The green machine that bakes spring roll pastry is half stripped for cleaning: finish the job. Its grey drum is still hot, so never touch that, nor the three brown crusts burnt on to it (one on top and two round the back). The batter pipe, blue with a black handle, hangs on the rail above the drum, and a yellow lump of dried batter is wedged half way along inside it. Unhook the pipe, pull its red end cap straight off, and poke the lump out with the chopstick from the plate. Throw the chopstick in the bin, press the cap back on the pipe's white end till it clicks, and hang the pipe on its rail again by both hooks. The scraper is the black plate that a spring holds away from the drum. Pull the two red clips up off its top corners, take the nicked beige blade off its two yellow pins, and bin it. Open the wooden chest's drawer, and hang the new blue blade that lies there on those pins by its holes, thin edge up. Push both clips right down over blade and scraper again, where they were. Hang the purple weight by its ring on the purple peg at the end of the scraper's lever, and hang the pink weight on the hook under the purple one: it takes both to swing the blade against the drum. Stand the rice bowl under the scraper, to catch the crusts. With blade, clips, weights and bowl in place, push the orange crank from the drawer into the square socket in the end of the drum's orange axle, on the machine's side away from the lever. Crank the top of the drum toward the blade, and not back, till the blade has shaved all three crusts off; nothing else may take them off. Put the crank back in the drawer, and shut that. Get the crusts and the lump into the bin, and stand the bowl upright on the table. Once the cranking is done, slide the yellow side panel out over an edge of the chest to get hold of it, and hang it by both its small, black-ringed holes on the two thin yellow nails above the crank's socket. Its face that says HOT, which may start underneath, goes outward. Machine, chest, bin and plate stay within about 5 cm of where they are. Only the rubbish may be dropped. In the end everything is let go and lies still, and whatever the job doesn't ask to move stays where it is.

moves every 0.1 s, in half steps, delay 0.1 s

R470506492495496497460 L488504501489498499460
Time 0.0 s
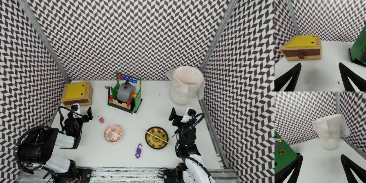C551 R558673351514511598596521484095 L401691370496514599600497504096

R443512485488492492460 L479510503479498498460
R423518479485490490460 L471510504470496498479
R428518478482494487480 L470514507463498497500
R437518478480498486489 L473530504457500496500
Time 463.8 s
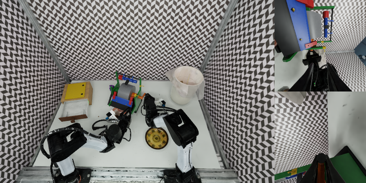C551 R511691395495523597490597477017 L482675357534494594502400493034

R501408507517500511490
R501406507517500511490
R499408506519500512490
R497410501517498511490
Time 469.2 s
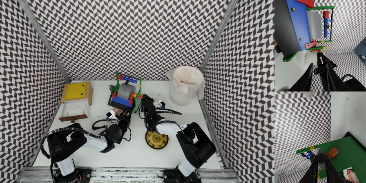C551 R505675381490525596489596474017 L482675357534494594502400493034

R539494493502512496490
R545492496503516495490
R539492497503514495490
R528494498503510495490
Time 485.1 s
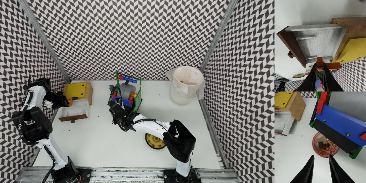C551 R461692355471574561594510533036 L376690373525595521486482597018

R469554500501472445500 L511564479483500494490
R478552500499474448500 L508570484485500495490
R491546500498480454500 L508566488487500496490
R505538498499486466500 L507562490487498494490
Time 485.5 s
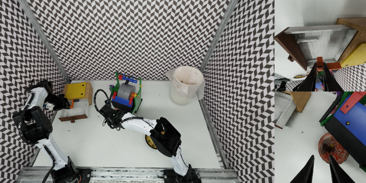C551 R452697356478578558588491546036 L376695372526595519486485598018

R515530496499492475500 L507556490487498494490
R520524496497496483500 L508550488487498494490
R515522496498498486500 L507548486487498496490
R513520497498498490500 L509544482487498496490
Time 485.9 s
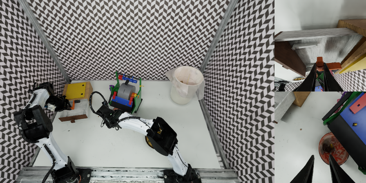C551 R452699356482580557585483549036 L376700373526595519486484598018

R510518498498498490500 L510546480485498495490
R509518500499500493500 L512546481485498495490
R507516499498500495500 L512546481486498493490
R505510498 L513540479486498493490
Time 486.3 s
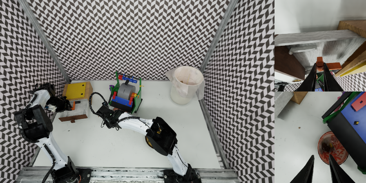C551 R453700356485581557585481550036 L375702373526595520486484598018

R503504499 L513534479486498493490
R503502499 L511530479485498495490
R503504499 L511528479485498495490
R503504499 L512530477483498494490
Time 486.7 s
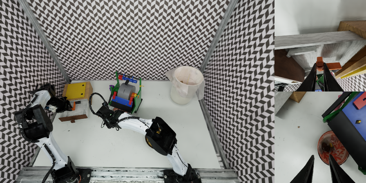C551 R453701356485581557584480550036 L375703374525595520486483598018

L512528477483498494490
L512526477486498493490
L511516479487500494490
L509506487493500496490
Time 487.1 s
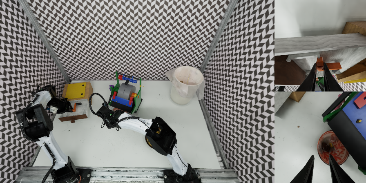C551 R454701356485581557584480550036 L376707372527595516486488598018

L505500494
L503500495
L504498496
L504500497
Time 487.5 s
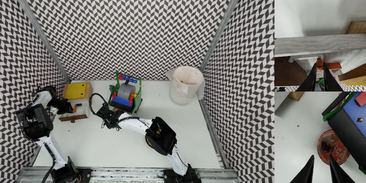C551 R454701356486581557584480550036 L376707371528595515486489598018

hold
hold
R499496502 L496498504
L496498504
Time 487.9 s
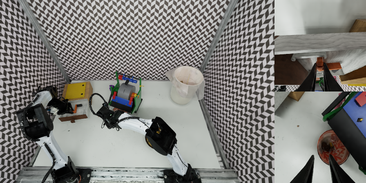C551 R454701356486581557584480550036 L377707370529595513486491599018

L496498504
L496498504502498501518
L496498504502498501518
L496498504502498501515
L497498505
L497498505
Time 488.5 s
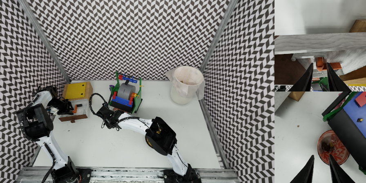C551 R454701356485581557584480550036 L377707370529595513485491599034

L497498505
L497498505
L498498504
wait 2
R486508502 L492472498
R477518502 L485448495
R476520504 L487450491
R477526511 L485450481
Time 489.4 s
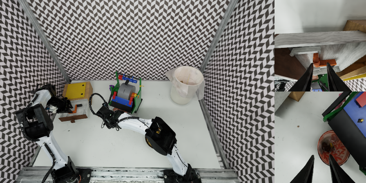C551 R453702356485581557584480550036 L376703372527595516485488598034

R481526511 L490456470495502497500
R479522514 L492454471495504497500
R481520515 L493456474496504498500
R484516514 L496464476496504498500
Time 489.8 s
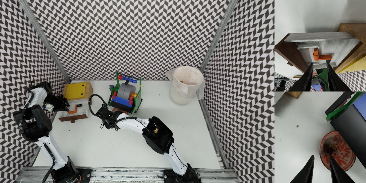C551 R452706357486581556584480550036 L373697372527595515484489598034

R487516513 L499476479496504498500
R488518514 L503484481
R487518516 L504488484
R487520516 L503488486
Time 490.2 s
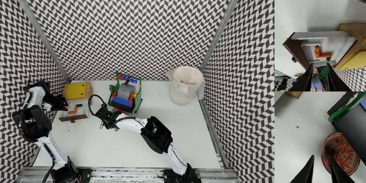C551 R450707358485581557584480550036 L373695371528595514484490598034

R488522519 L502488487
R489520517 L501490489
R489514513 L499490493
R489510508 L500490496
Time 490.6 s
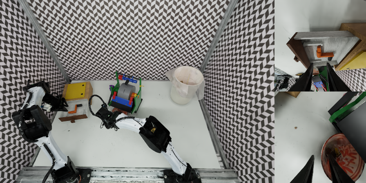C551 R450710359486581557584480550036 L373695369529595513485491599034

R489506508 L501490498
R490506506 L502490501
R490508506 L500494500
R494508504
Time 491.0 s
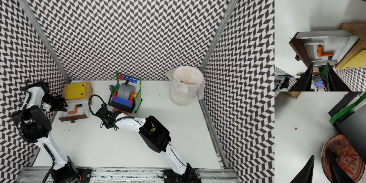C551 R449710360485581557584480550036 L373694369528595513486491599034

R496508503
hold
hold
hold
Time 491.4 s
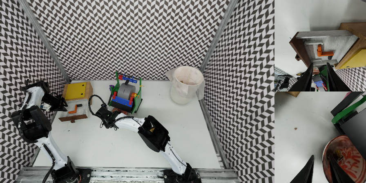C551 R449711360485581557584480550036 L373694369528595513486490599034

R498498499500500500463
R500498500501500498463
R501500498501500498485
R501502498501500498494
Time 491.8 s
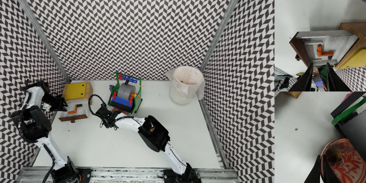C551 R449711361485581557584481551006 L373694369528595513486490599034

R503502499501502498494
R503500499501502498494
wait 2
R504500500
R504502500
R504502500
R504502502
R504500502
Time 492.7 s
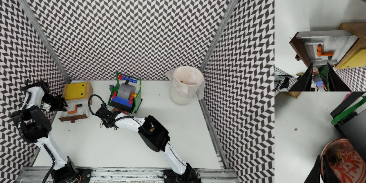C551 R449711361485581557584480550006 L373694369528595513486490599034

hold
hold
hold
hold
R495494484 L507496495504516506466
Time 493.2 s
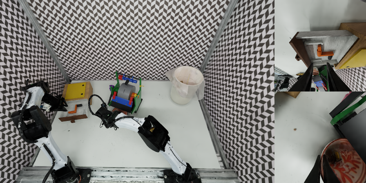C551 R449711361486581557584479550006 L373694369528595513486490599034

R487486469 L513492487505530512466
R478484446 L519488480509544518486
R467480428 L521486475509550522500
R465458422 L523488476511554523500
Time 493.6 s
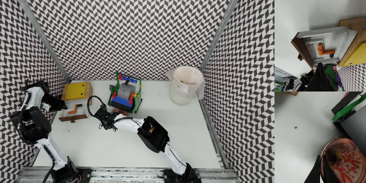C551 R448711358488581558584478549006 L374692367527595514497487599000

R468434426499498506494 L520492479508554524500
R479428447498500508494 L511498483505542521500
R511410470503506513494 L507500486506538519500
R538394481506510519494 L507502486504536518500
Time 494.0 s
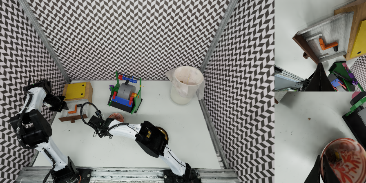C551 R444710346489583555582477552006 L377689364521597513521482596000

R556380481508512520494 L508500484506538519500
R567378482509512522494 L512500486506540519500
R568386485512512521494 L512502486506540519500
R574402486510512521494 L509502487506538519500
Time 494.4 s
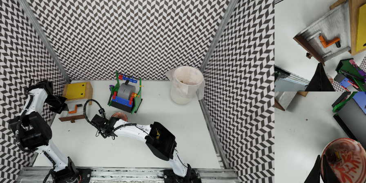C551 R452698342487582556586481548006 L379688362518598513537481591000

R555426494508510515494 L504504491505530516500
R555428496508510515494 L504504493505530516500
R560426492509512518494 L506506492506532519500
R574420486509512518494 L510508489506536519500
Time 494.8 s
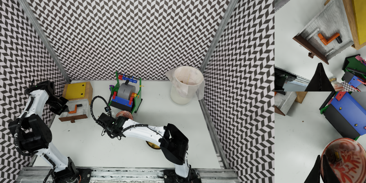C551 R461690340486580558589484543006 L381688360514598514551481584000

R558422491509510518494 L506506492505528516500
R557418493509510518494 L504506496505528516500
R563426491510510516494 L503508495507530517500
R578430483506512514494 L507510490506534519500
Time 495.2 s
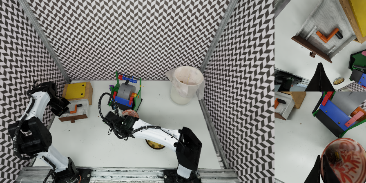C551 R470681338484578560592490538006 L383688358511598515564482575000

R563438487507510513494 L505508494505528516500
R562432488508510515494 L504506497507530517500
R567436487509510513494 L504510497507532517500
R580434484507512513494 L508514493507534517500
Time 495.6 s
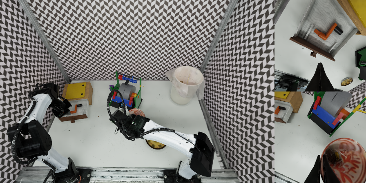C551 R478674336483577562594493534006 L384689356508598516573483566000

R564442488507510513494 L506512496506528514500
R564438488506510514494 L505510498507528517500
R569442488506510514494 L505512498509532518500
R580440484506512514494 L507516495508534520500
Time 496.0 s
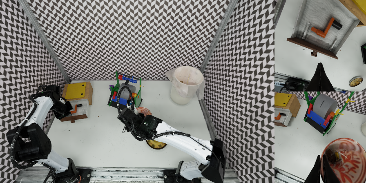C551 R487666335483575564596497529006 L386690354506598518582485555000

R564448485505508512494 L504512497508528515500
R561446490506510514494 L502510501510528516500
R563446496505512516494 L504512502509530518500
R572436500507516521494 L508514497508534520500
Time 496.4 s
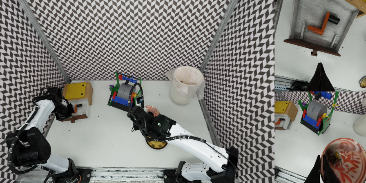C551 R498659334484573567597500523006 L387691352503598520589488544000

R555438498507510521494 L506512501507528517500
R551430501510510525494 L504514502508528515500
R547428508511512528494 L502518501510530516500
R558422513512516530494 L505522498509534518500
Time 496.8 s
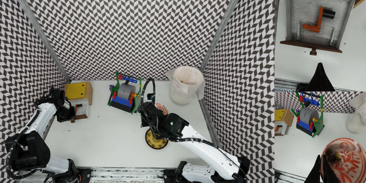C551 R508653335487571569599505513006 L389693351501597522595492531000

R543430508511510528494 L506516501508528515500
R541426507512510530494 L503528508507522513500
R541426512513510531494 L499542515507516513500
R550420516514512534494 L497558514505514512500
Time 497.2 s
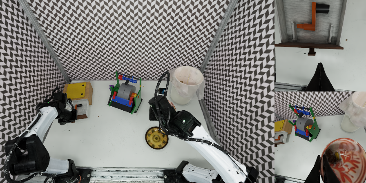C551 R518645339489568572599515501006 L390697349500597524598496519000

R536430509515508528494 L499544515506510510500
R530426506517506529494 L496532522505506507500
R534422508516506530494 L495526527505504507500
R546414516517512533494 L495530527504504506500
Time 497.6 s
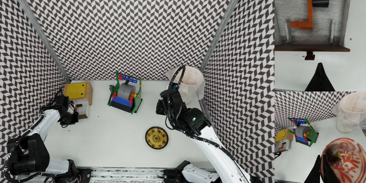C551 R525640342490566575597523492006 L390701349499597526599497516000

R532426512518508527494 L497530519500504504500
R524430510518504527494 L495524533499504506500
R527432513515506528494 L493518550500504504500
R543418522518512531494 L490514569
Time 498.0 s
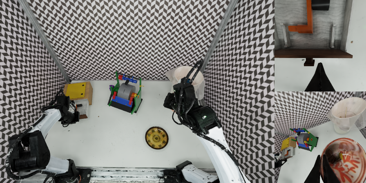C551 R534632345492562578593533482006 L390704352499597526599497516000

R526426515519506525494 L491504563504504506500
R521428513519504525494 L492500565504502504500
R526428515518504527494 L491500567504502504500
R540416522521510530494 L491500580504502504500
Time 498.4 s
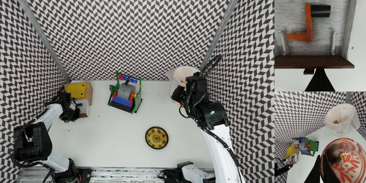C551 R543625349495560580586543473006 L389705359499597524599497515000

R527430513520506523494 L492500565506502505500
R518434518520502523494 L493502563504502504500
R522436527520504523494 L494502566504502504500
R535430538521508526494 L491504576504502504500
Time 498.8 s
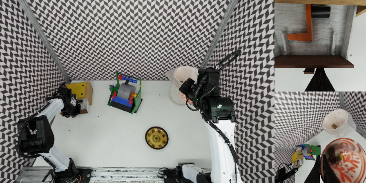C551 R551619353498557582578552466006 L388705367499597525599498515000

R525438530521506520494 L495504564504502504500
R505454530520498514494 L495504554504502504500
R493464528520494510494 L496506547
R492464534521492508494 L496506547
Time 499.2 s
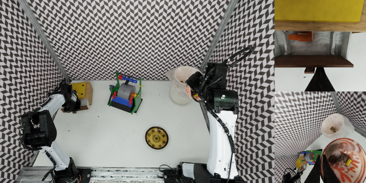C551 R558617359501557582570558459006 L386704374498597525599498515000

R495462536523494507494 L497508546
R497458532524494505494 L497508541
R495456529525494504494 L499508538
R494458526525494504494 L498508535
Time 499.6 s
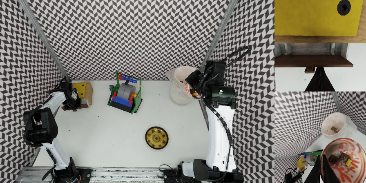C551 R559618363500557582568560458006 L386704378498597526599498515000

R494460526523494503494 L499508533
R495462524522494504494 L499510533
R495466524521494504494 L499510533
R493464519521494504494 L500510531
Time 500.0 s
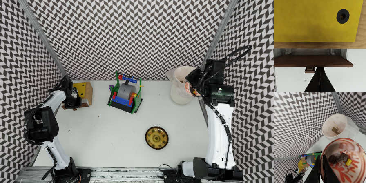C551 R560618366500555583567562459006 L386704380498597526599498515000

R491464513520492501494 L500510527
R488462510520492501494 L502510523
R489462508520492501494 L500510522
R489462508520492501494 L500510522
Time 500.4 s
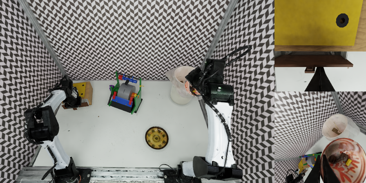C551 R560618367500555583566562459006 L385704381498597526599498515000

R489462508520492501494 L502510519
R490464506518492500494 L502508514
R492468503516494499494 L500504509
R495472497512498499494 L497500505
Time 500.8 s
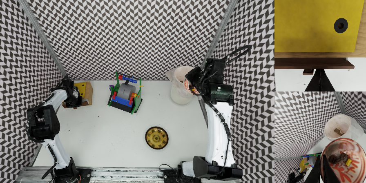C551 R559617368498552585567565463006 L386705383497597526599499514000

R498480495508498497494 L498498504
R498486495
R499492497
hold
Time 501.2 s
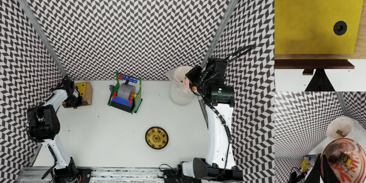C551 R559614368497548588567566466006 L386705384497596527599499514000

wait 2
R504516524 L496500512
R504534549 L496498522
R505550574 L495498531
R505554570 L496500521
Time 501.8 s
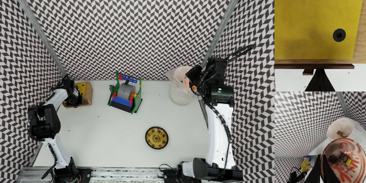C551 R559614370497546589568566468006 L385705386497596528599499514000

R507560575 L497500510
R504554576 L499502506
R505554583 L498502508
R503546571 L499502506
